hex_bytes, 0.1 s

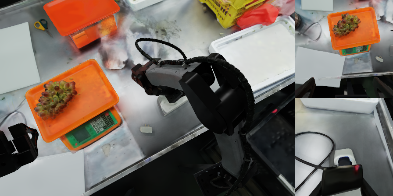R 138 643 288, 67 69 27, 45 -8 -89, 54. L -265 336 35, -19 88 44, 92 0 39, 93. Camera 729, 0 93 36, 100 0 0

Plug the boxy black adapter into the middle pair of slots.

7E18038247FC8077ECDDF800800800800800800000
